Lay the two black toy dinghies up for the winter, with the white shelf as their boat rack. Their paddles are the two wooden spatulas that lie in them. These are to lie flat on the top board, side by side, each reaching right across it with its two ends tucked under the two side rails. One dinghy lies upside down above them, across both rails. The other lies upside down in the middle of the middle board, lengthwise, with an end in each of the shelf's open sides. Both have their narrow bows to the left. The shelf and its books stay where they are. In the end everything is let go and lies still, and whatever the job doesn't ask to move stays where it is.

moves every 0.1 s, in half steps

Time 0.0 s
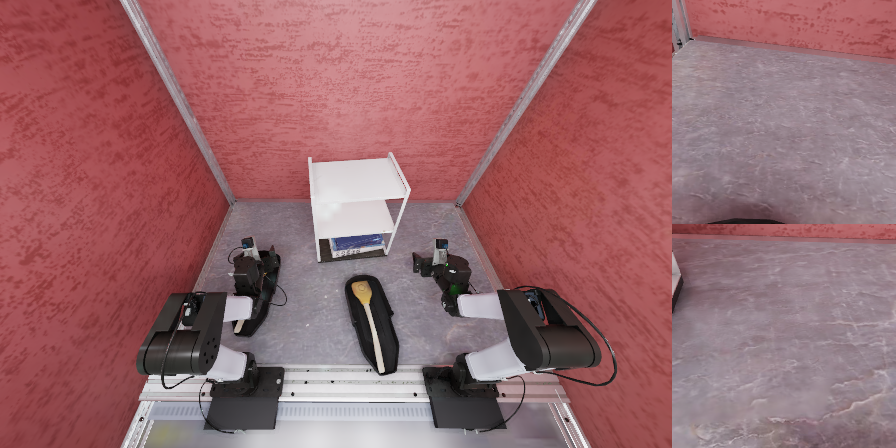C550 R588678364496538592600499505092 L431671365485528595598495517092

R480502490493502503460 L503502492492498506460
R457504481485504505460 L505506482484496512460
R426504460471508509460 L507506463471492523460
R405502446462512509473 L503504450462488532473
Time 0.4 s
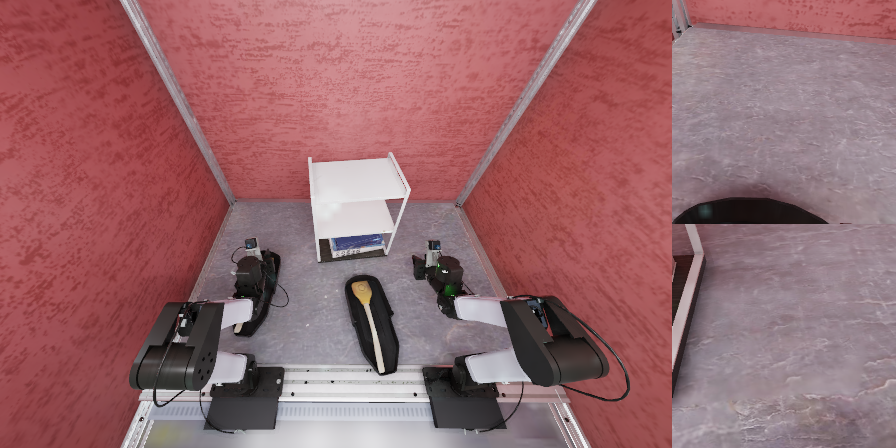C550 R579678360493545589600501507037 L433672362483534592598501517038

R399502429454516506482 L499510434450486539481
R402512412447520501495 L494520419441486544495
R412518391442520490500 L490528401431486546500
R422516380442520481500 L486532387428488548500
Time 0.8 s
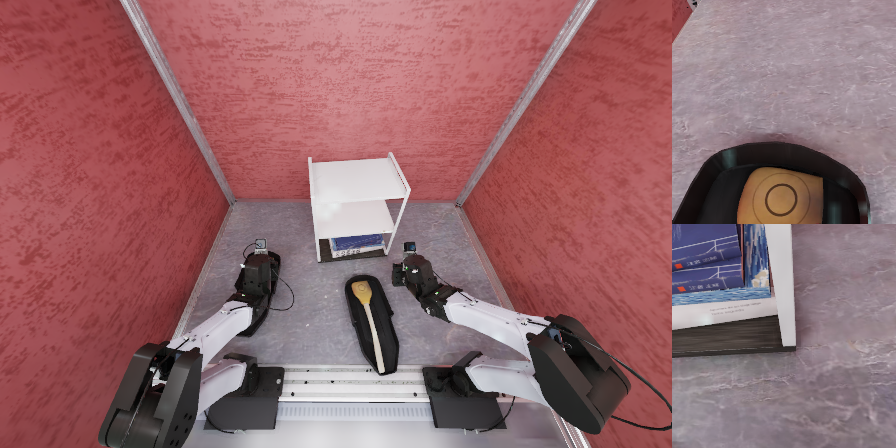C550 R555676348491563577600504508026 L437670353474550583596521517026

R433506370446516470500 L482530375424490550500
R442498366450514464500 L478528366423494548500
R449498362454510455500 L475524361422496546500
R457500359457508447500 L474520357423496543500
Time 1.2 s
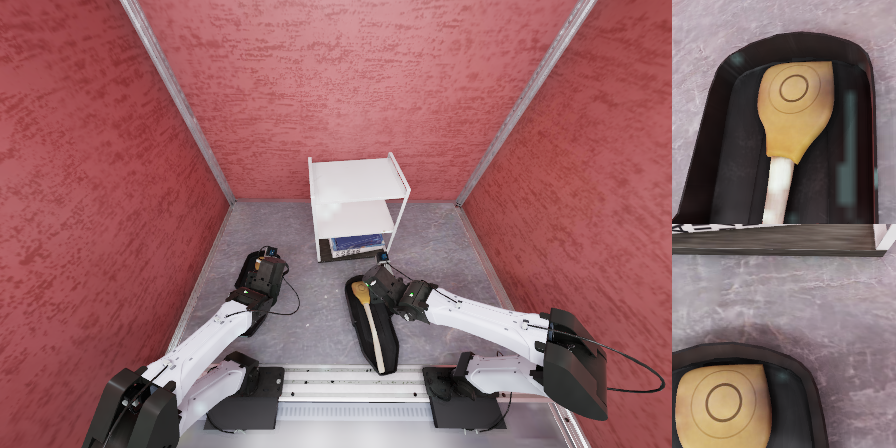C550 R536673329497579561599494513026 L439673337464568564590544503026

R466502359464508444500 L475516364429496541500
R473498364471506443500 L471512370433496536500
R488502382478508444500 L469510389442494532500
R497502397486508447500 L469504404451494528500
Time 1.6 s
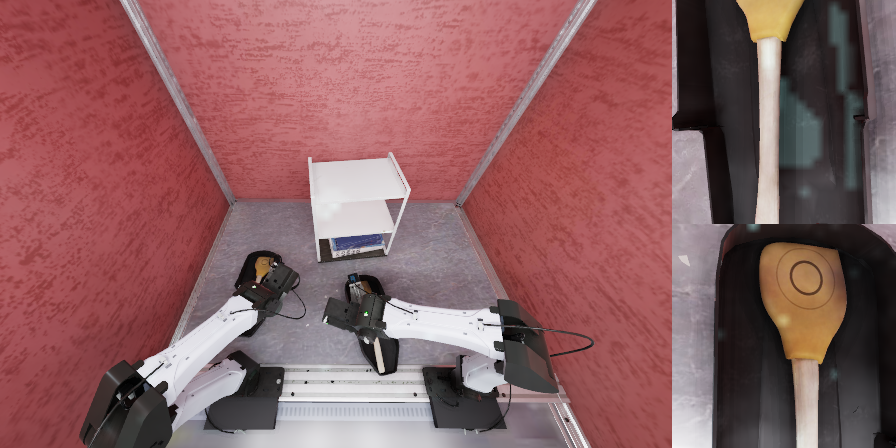C550 R522674309512587548595476520026 L439676321456579542583554486026

R510504420491510453500 L472496433468494522500
R515504435494508461500 L477492458481494516500
R524498462498508472500 L481490474490494511500
R529492482499508480500 L486490485495494509500
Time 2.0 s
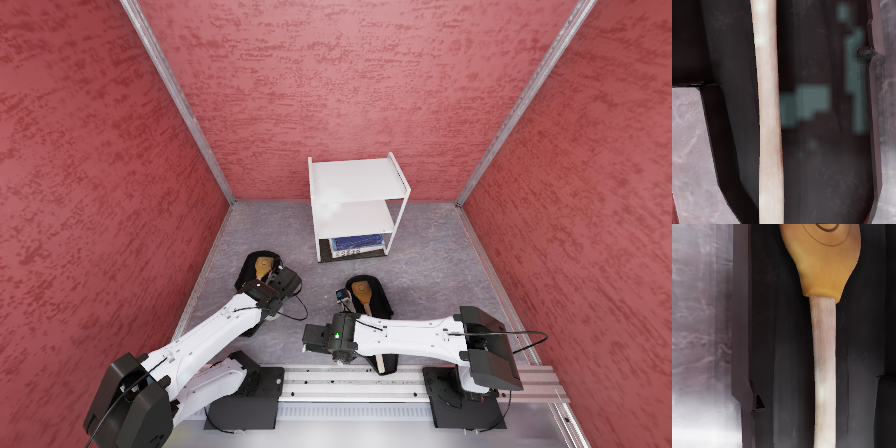C550 R519676299524585546591463520026 L437676316451580534581556482026

R530490492499506485500 L488488488497496508500
R524490495498504487500 L487488491496498506500
R520492495499504489500 L488490494498498505500
R518492496499504489500 L491494495
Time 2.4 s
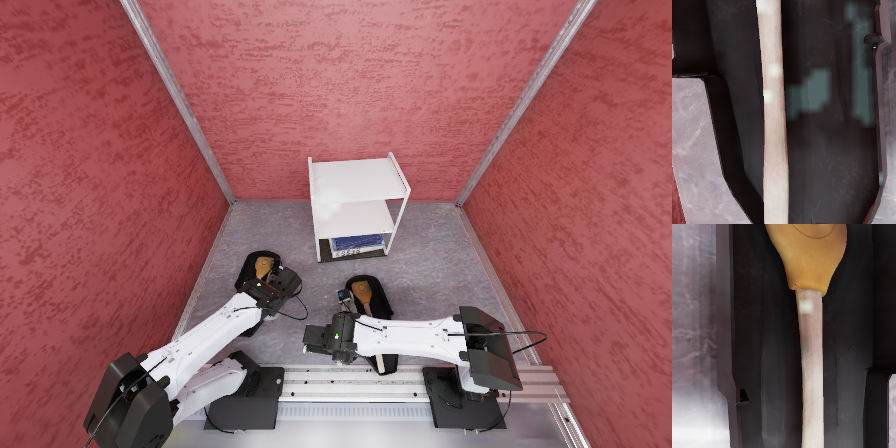C550 R521676299527585545591461518026 L437675315450580533580557482026

R516494497500502491500 L495494498
R513498498498500492500 L496496500
R508498498
R504500498
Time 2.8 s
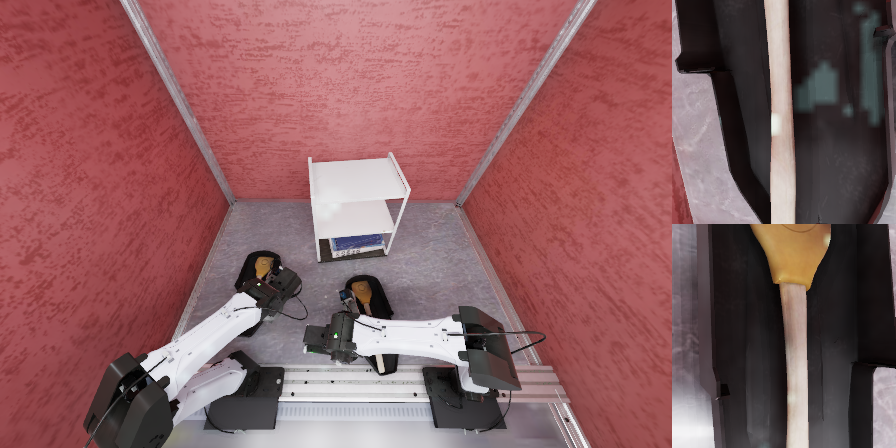C550 R523675299531584545589458517026 L436675314449579532579558482026

hold
hold
hold
hold
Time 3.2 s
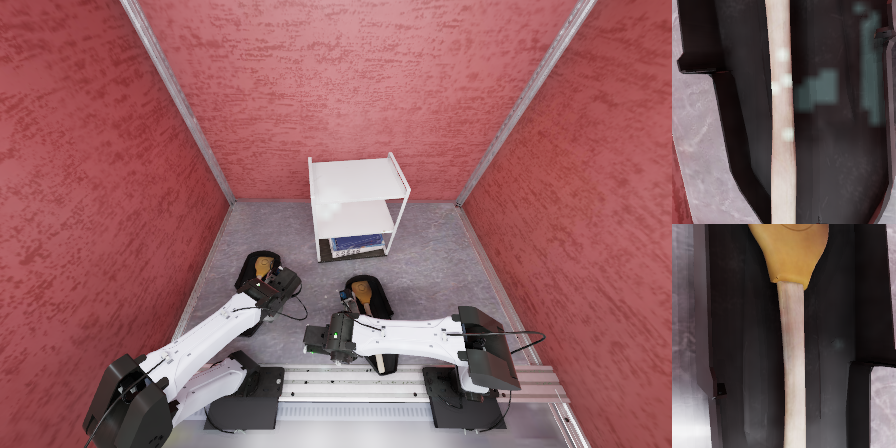C550 R523675299531584545589458517026 L436675314449579533579558482026

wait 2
R504516509 L491518509
R511530519 L482534518
R525554533 L468558526499500503500
R532568544502498499500 L463574533
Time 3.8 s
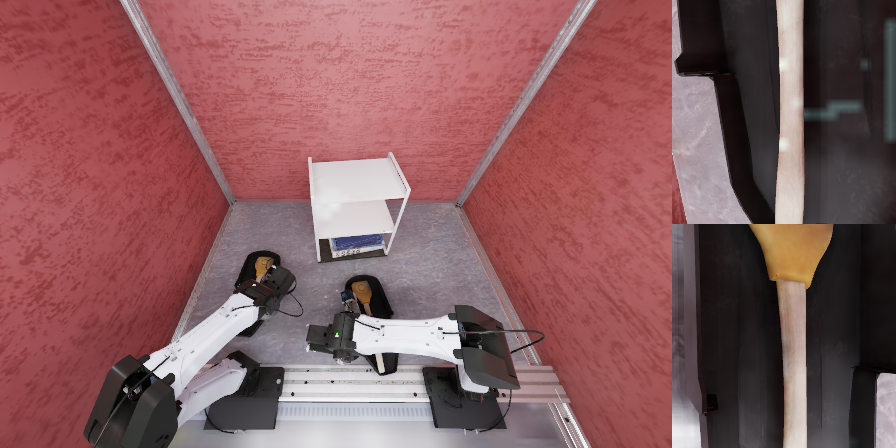C550 R526680300533584544588456518026 L432679316447579531580559485026

R529570551 L464578540499506503500
R518568551505496506500 L468574544503508501500
R509558547506496508500 L477560544505510497500
R506550544507496505500 L484550541505510497500
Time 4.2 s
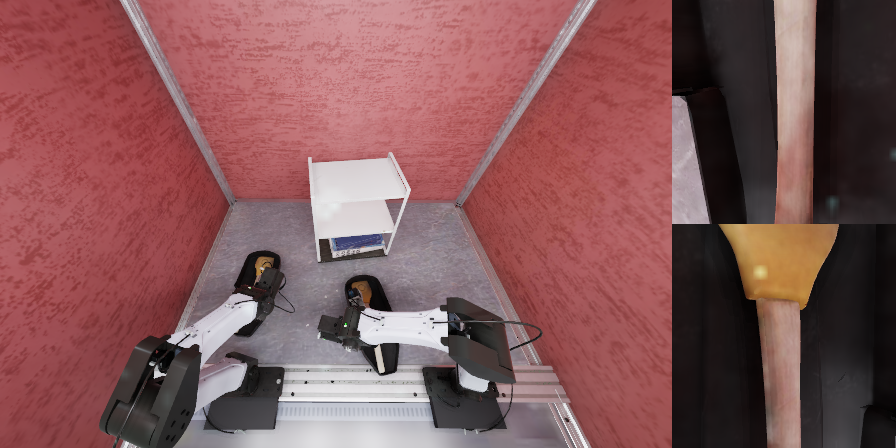C550 R531690305533584542588457518026 L424690320445578529578561485026

R500530533507496505500 L497534530505510496500
R499518525508496503500 L508524521504510494500
R502506517507496501500 L512516512502508495500
R505504515506498499500 L511516504499506494500
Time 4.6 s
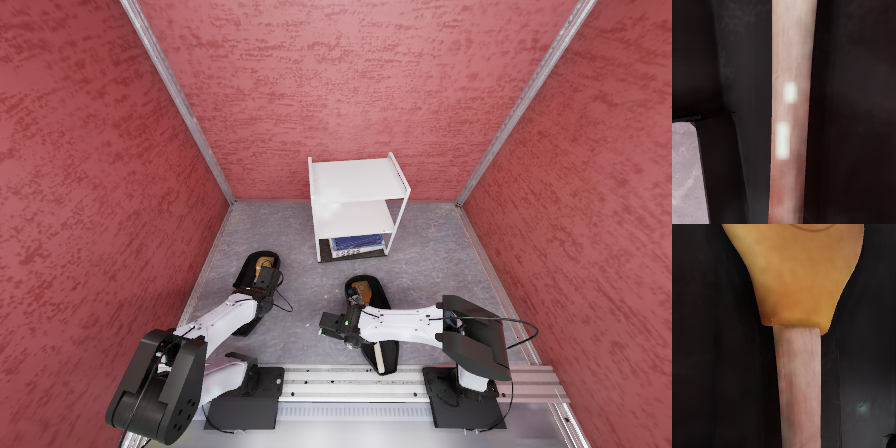C550 R530693307530585543589459519026 L423691323445577533577561485026

R509504514 L508518498497504495500
R509504514 L507518497496504495500
R508502512 L506516495496504495500
R505500506 L505510497
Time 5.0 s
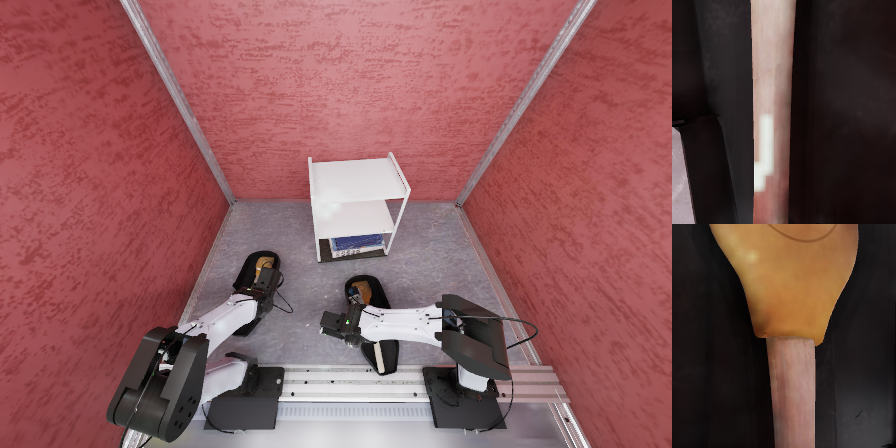C550 R530693309531584545589458519026 L424693323447578532578560483026

R504500503 L504506498
hold
hold
hold
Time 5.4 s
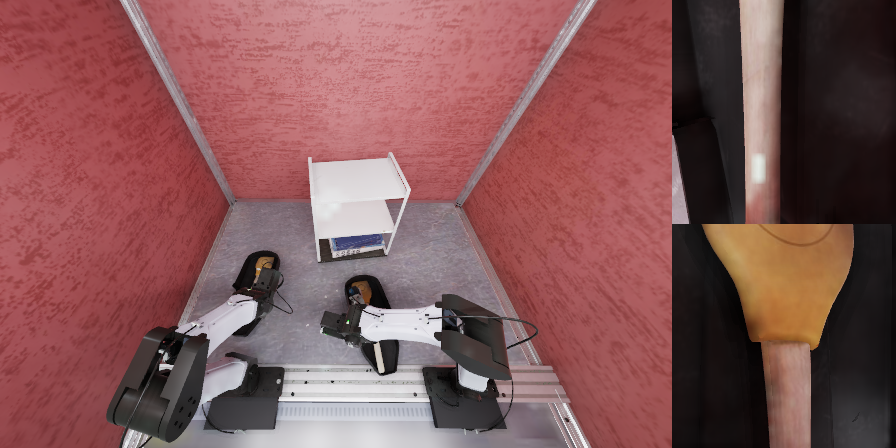C550 R531693309531583546588457518026 L424693323448579533579559482026

hold
hold
R500500500500500500474 L497500499500500500508
R500500500500500500474 L496498500500500500508
R500500500500500500483 L496496500500500500506
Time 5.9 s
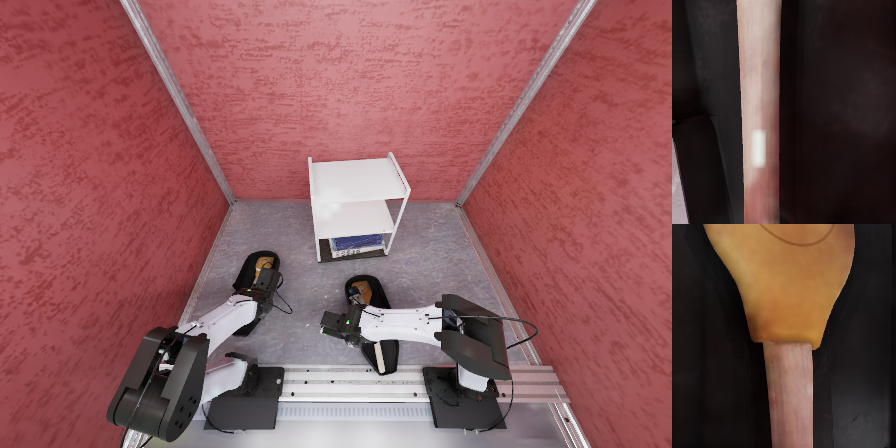C550 R531693309531583546588457518017 L424694323448579532579559482033

R500500500500500500484 L497494504
R500492500500500500484 L497492504
R500484500 L497492504
R500464500 L500492504
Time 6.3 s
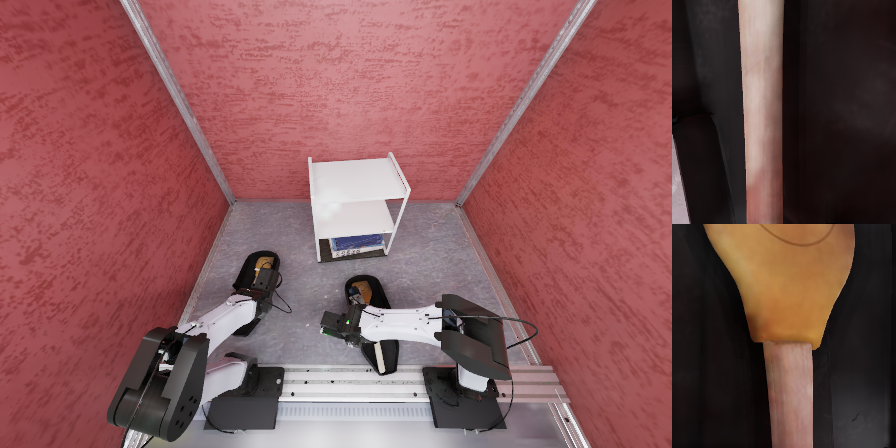C550 R531693309531583545588457518017 L424694322448579531579559482034

R500444500 L500492504
R496414500 L500492504
R492388502 L500492504
R490358507499492507490 L500494504
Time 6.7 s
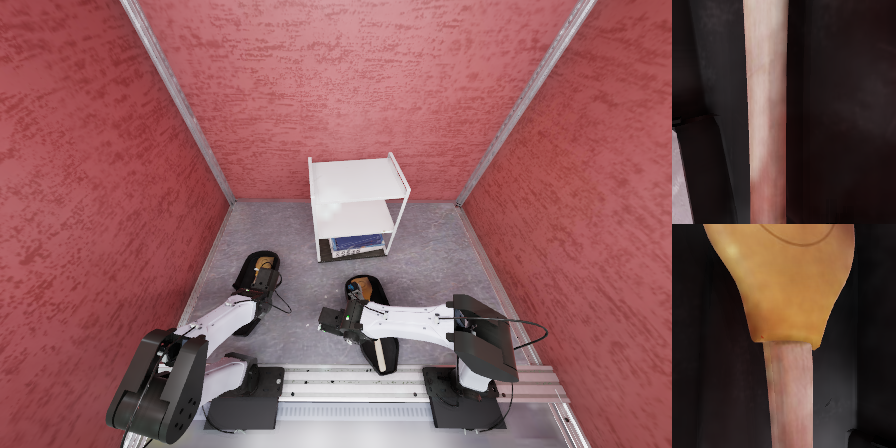C550 R529684309531583546588457519017 L424693323448579532579559482034

R493340508496482506490 L501496502
R491328518493464508490
R490324520490450507490
R488326526494434505490
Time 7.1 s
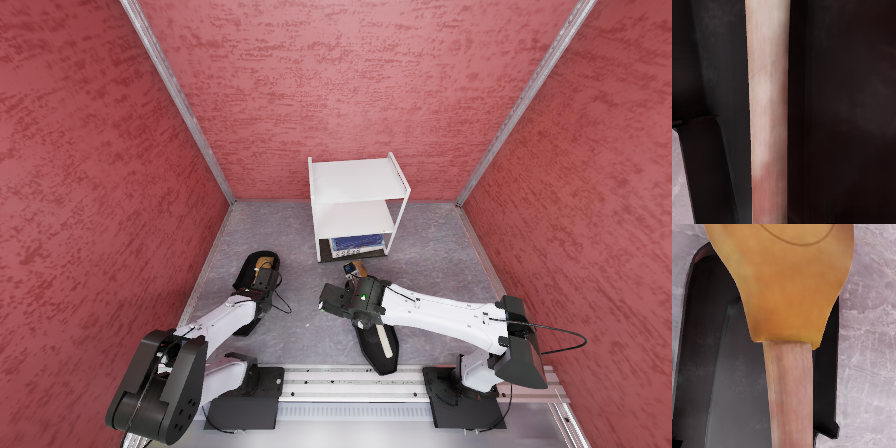C550 R525659314518585549587463532017 L424693323448579533579559482034

R483328530495424504490
R482332535504414503490
R480332541512410503490
R477334549522408500490
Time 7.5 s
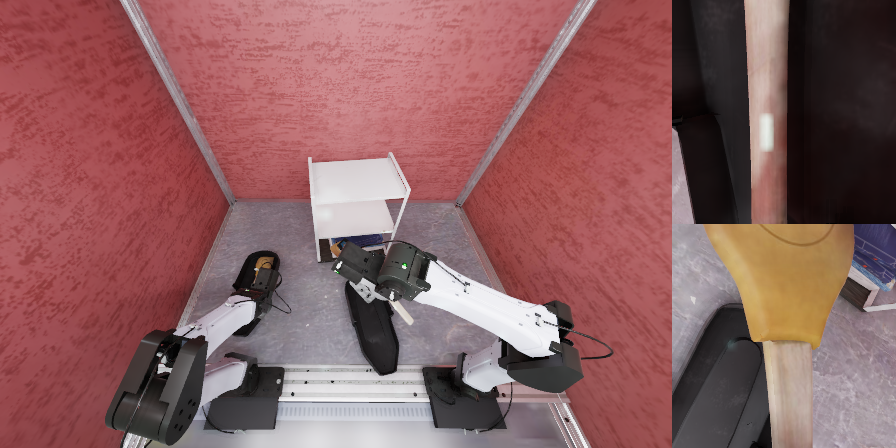C550 R523634323499584554570463560017 L424693323448579532579559482034

R473334555531406501490 L500498504
R467338569543410497490 L500498504
R461340581551412495490
R452346599558420496490
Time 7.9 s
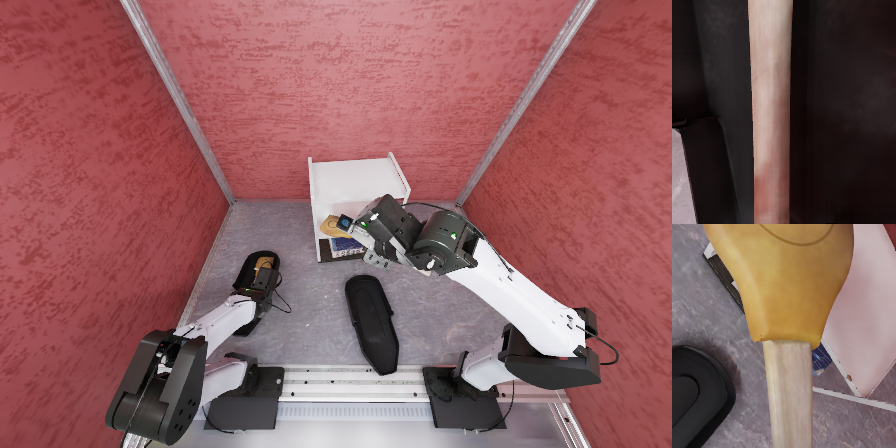C550 R523612335480575563542448575017 L424693323448579533579559482034

R442356614562426495490
R437380632564436494490
R432390641564442496490
R435404647561450502490
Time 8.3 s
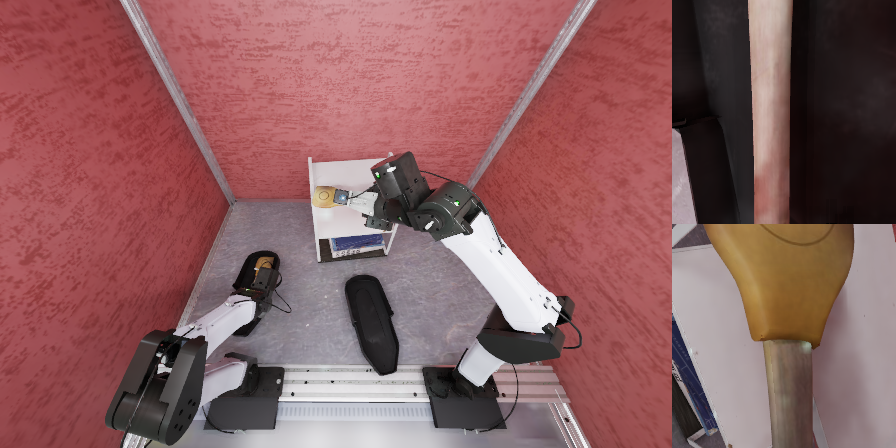C550 R520601357469562573518429568017 L424693323448579533579559482034

R436406648560456509490
R441418631553462514490
R444426615547466520490
R448430585540470523490
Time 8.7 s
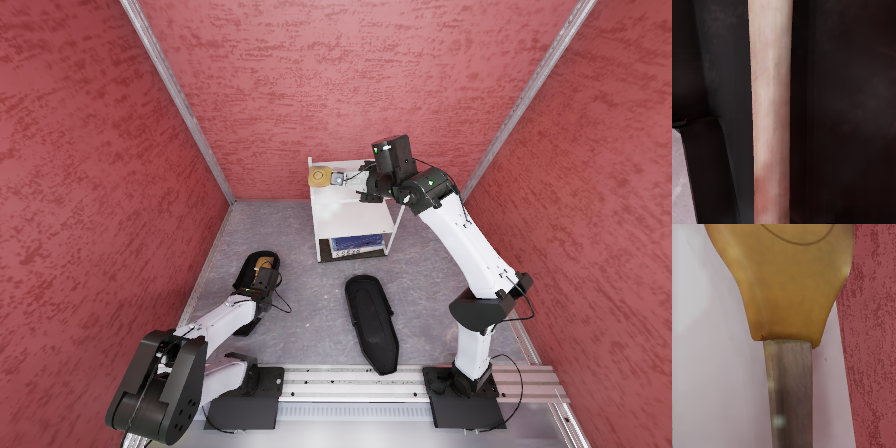C550 R516601379462551577509419558017 L424693323448579533579559482034

R452430567536474525490
R461428534531478523490
R466424512526482523490
R471422499523484520490
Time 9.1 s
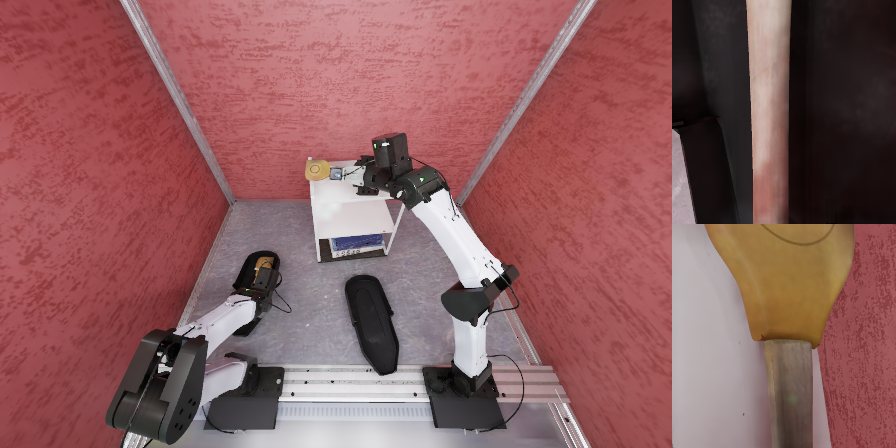C550 R513601386456546577508416554017 L424693323448579532579559482034

R474428497520486519490
R476430496520488519490
R477440498517488516490
R481446498516492515490
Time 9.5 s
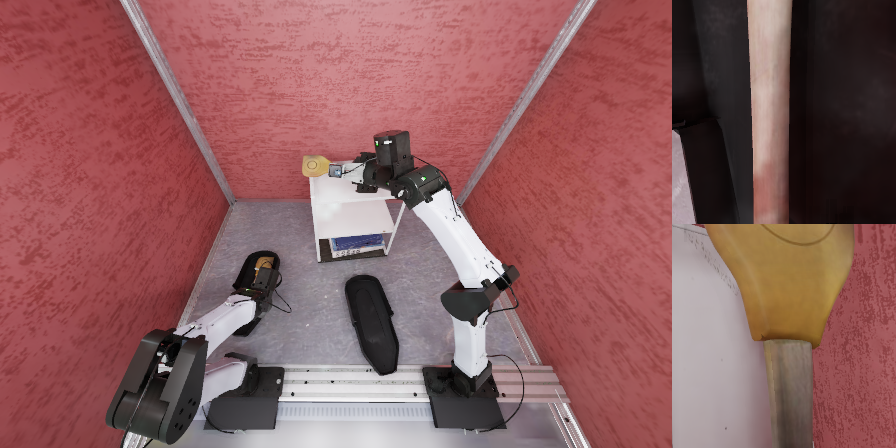C550 R512596386452541578510415551017 L424693323448579533579559482034

R486454498512494512490
R491474500508496507490
R496486500504498505490
R498496501
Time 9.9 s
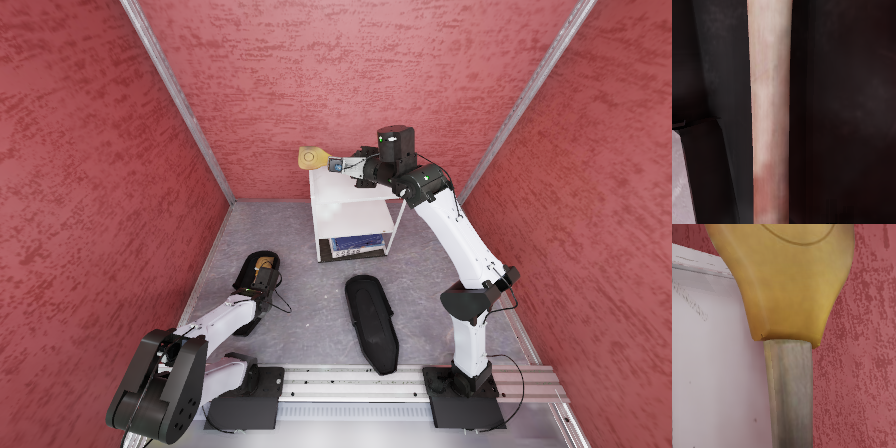C550 R510591386448534578513413547017 L424693323448579533579559482034

hold
R502506499
R502508499
R502508499
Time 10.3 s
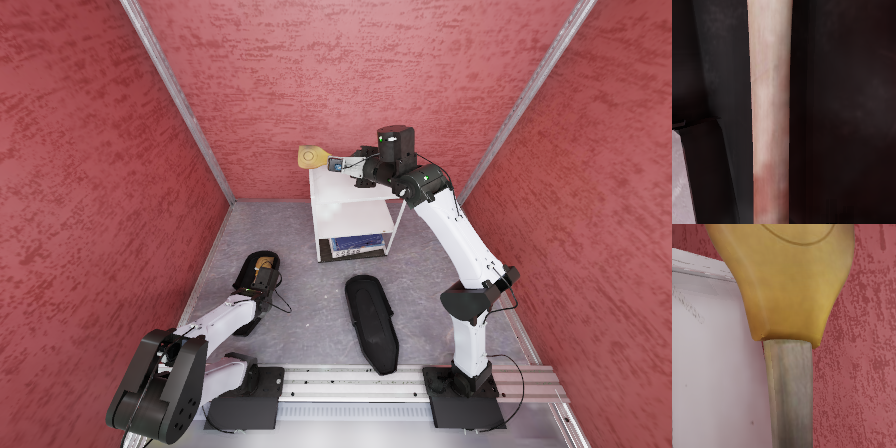C550 R510591386448534578513413547017 L424693323448579533579559482034

R502506499
hold
hold
R503498496
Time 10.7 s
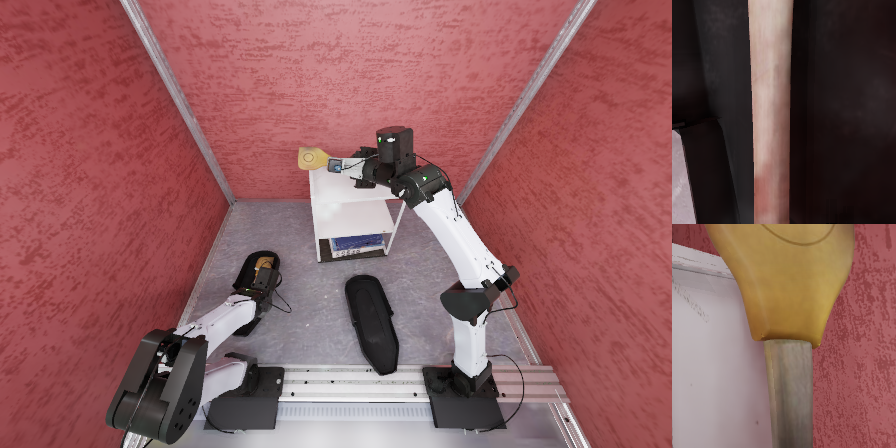C550 R510592386448535578512413547017 L424693323448579533579559482034

R503498496
R503496496
R505488496
R505486496
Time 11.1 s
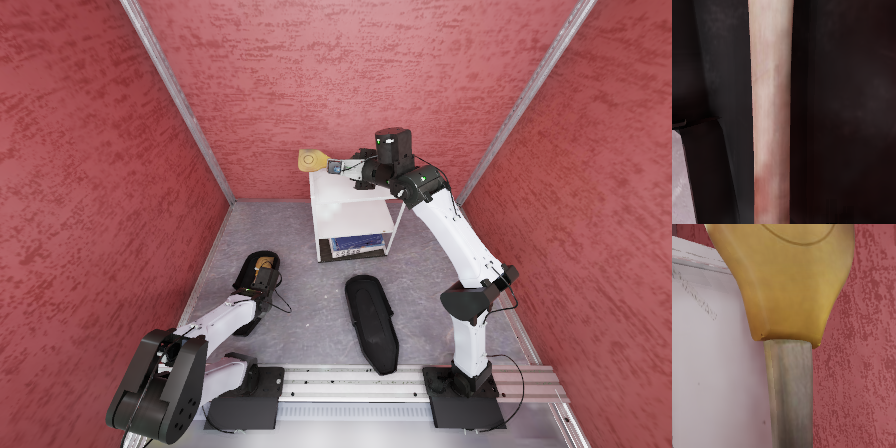C550 R510594387449536578512413548017 L424693323448579533579559482034

R505486496
R505486496
R503488496
R504490498
R502494499
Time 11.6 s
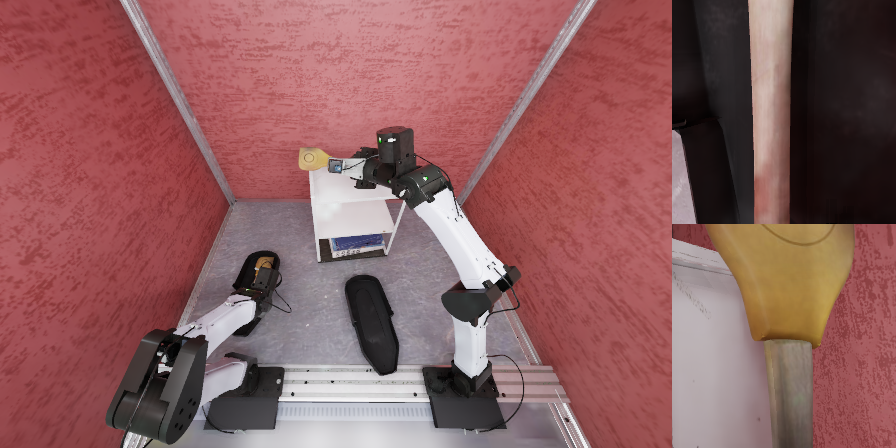C550 R510592386449535578513413548017 L424693323448579533579559482034

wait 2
R498510510 L498500501
R497522521 L496502502497502499500
R495538536 L495504503496504497500
R494554547 L491504504496506495500
R494554547 L495506504495508494500
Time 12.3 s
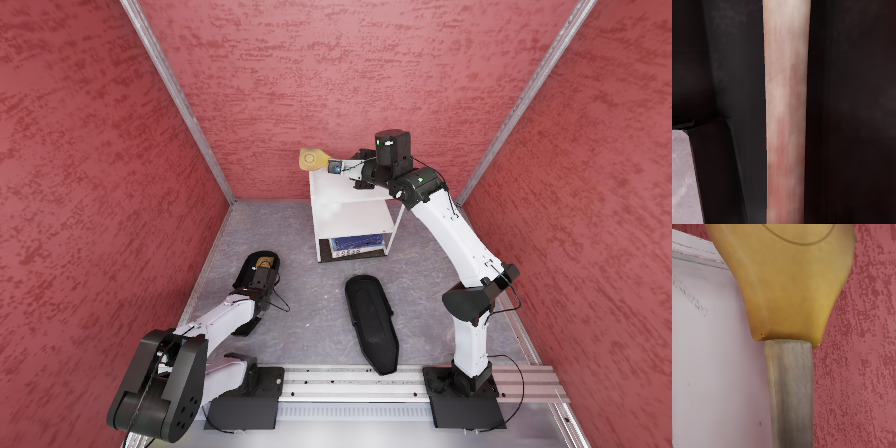C550 R510595389449534579514413547017 L422693323447579532579559483034

R491554546500496500490 L501506506495508494500
R488548535 L505506506497508493500
R486546527497494499490 L506506504497508495500
R487540519496494497490 L506506504497506495500
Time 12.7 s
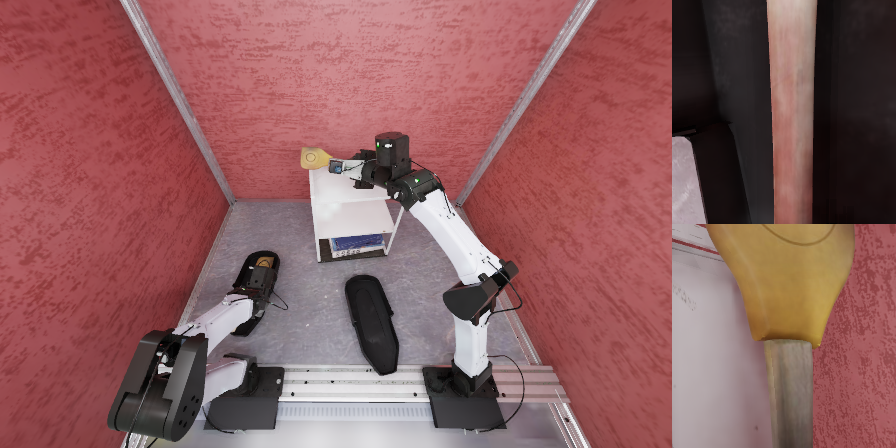C550 R510597392449532580515412545017 L421693324448580532579559481034

R488538517496496497490 L507506501497506495500
R490538516496496495490 L506506499497506495500
R490540516496496495490 L506504499497504495500
R492538515496496495490 L504504498
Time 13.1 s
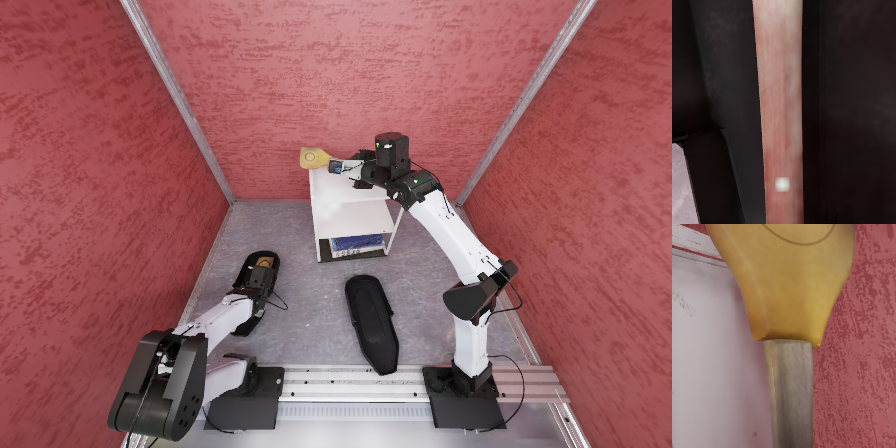C550 R510597393448532579515412545017 L422693324451581532579557479034

R494536514496498495490
R494530512496498495490
R496516506
hold
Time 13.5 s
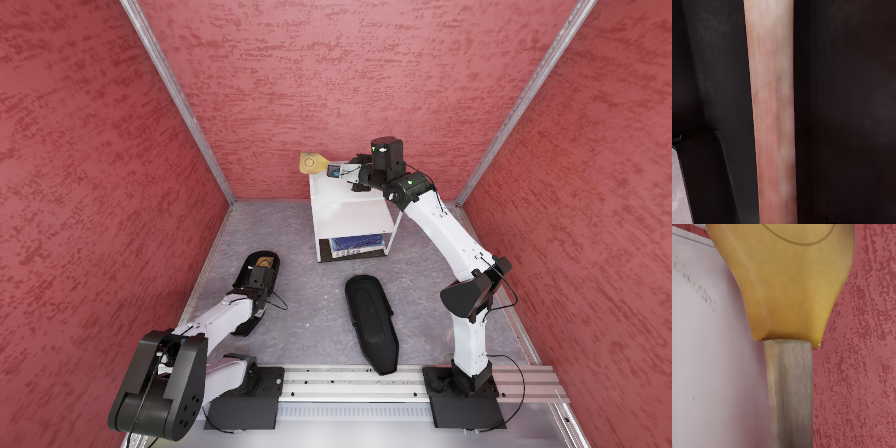C550 R509603395448535578513413547017 L422694324452582532580556478034

R501494497
R503492496
R503492496
R503492496
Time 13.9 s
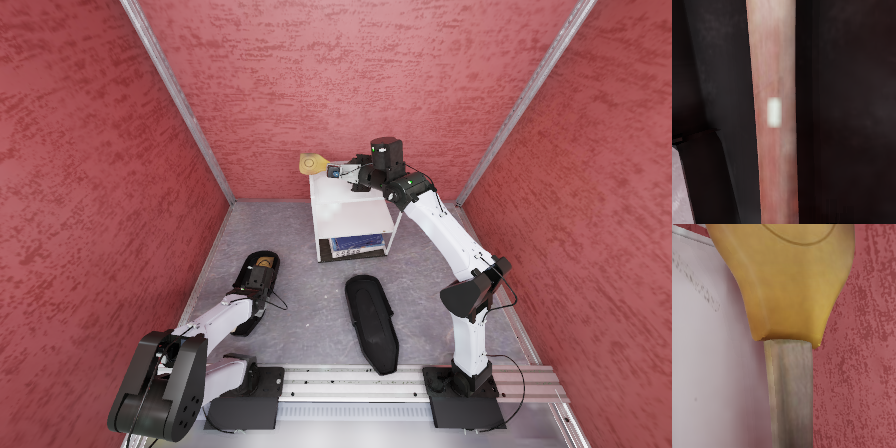C550 R509603395448535578513413547017 L422694324452581532580556478034

R503492496
R503492496
R503492496
R503492496
R503492496
R503492496
R503492496
R503492496
R501492497
R501492497
R501494497
hold
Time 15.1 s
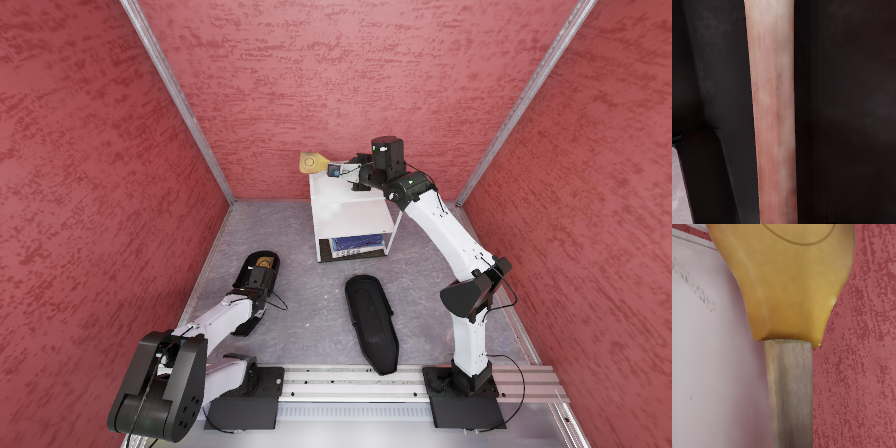C550 R509602395448534578513413547017 L422694324452581532580556478034

hold
hold
R501504502 L500498500501500502465
R502508504 L500498500501500502465
R503512505 L500498500501500502485
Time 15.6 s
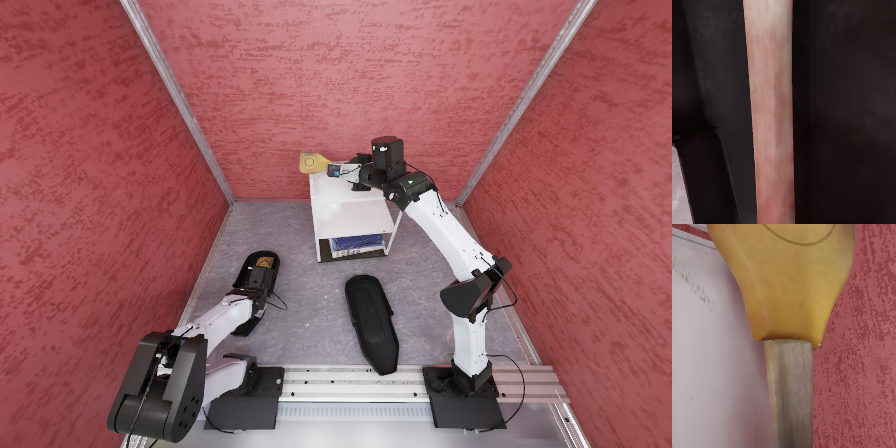C550 R509602395448535578513413547017 L422694324452581532580556478014

R503516507 L500498500501500502486
R517510507500500500490 L500492500499500503486
R529498506 L498484501501500502486
R546498507 L498464501
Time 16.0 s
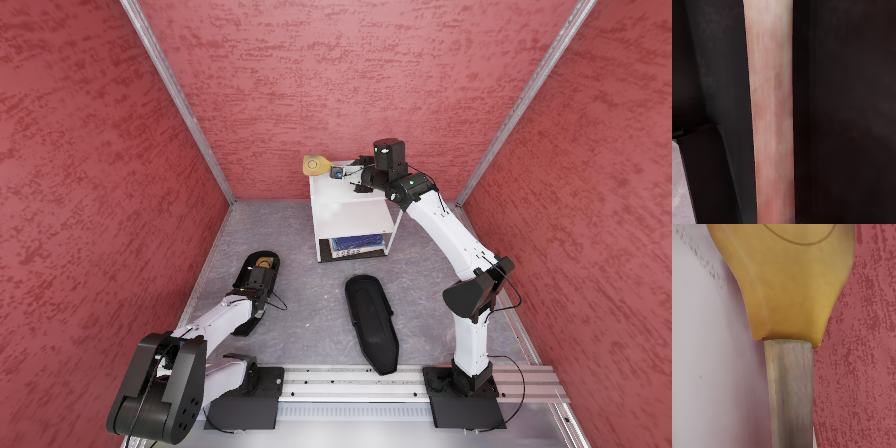C550 R512605396449536578512413549017 L422693323451581532580556478014

R555500509 L499444503
R550500507 L502418508
R540502505 L501402511
R517500503 L519384502490518503490
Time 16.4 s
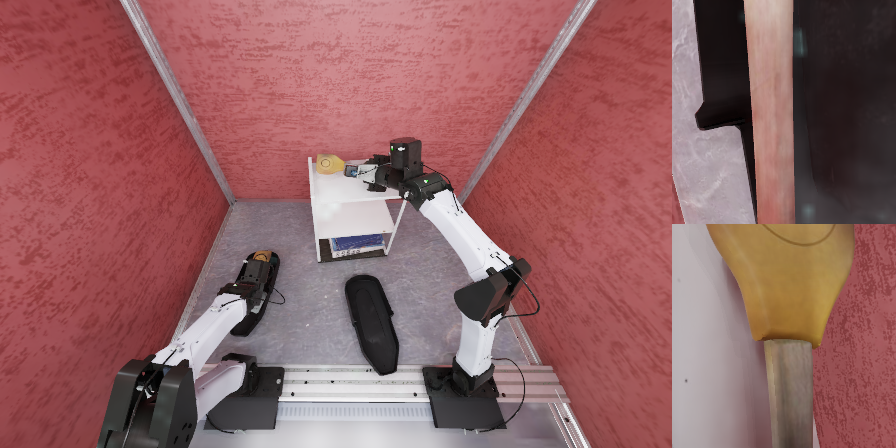C550 R522605397450537578513414549017 L422681325452581534580557479014

R499498498504494503490 L534374493478536506490
R491494495504494503490 L565372487466568512490
R491496495504496503490 L584376482457590516490
R494488501504496503514 L600388483456606519490
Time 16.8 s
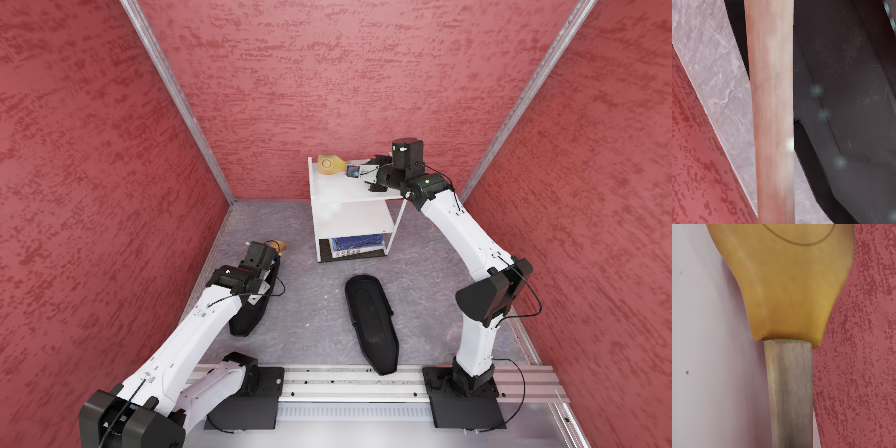C550 R522605397449536578513414549017 L433659327459581542564558450014

R495484503504498503506 L604394486459610522490
R497484504504498503510 L609400496470608521490
R498488505 L613404508476604520490
R502498499 L616406520488594517490
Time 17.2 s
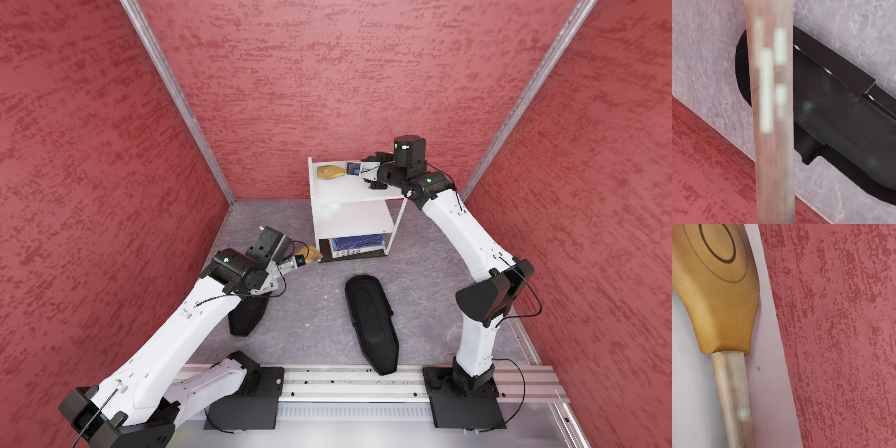C550 R521602397447534578514413547027 L450641328476582552522556420014

R507504492 L618406530498586514490
R518498478 L622406537509576509490
R528494462 L625406542513570505490
R535488452 L627406548520562499490
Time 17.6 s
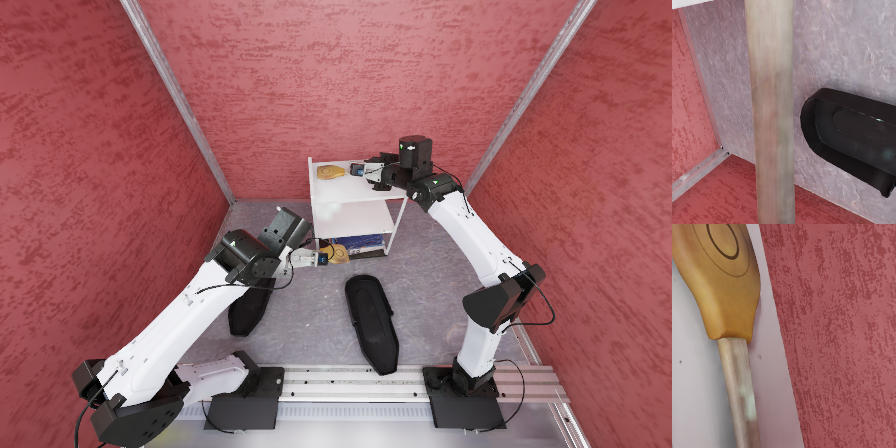C550 R524600393447533578515413547027 L468626334493578562487561422014

R538486449 L630404553525556497490
R552486460485510520500 L633404556530550492490
R566492475472520544500 L635400559532546489490
R572498507457532576473 L623406554534540488490
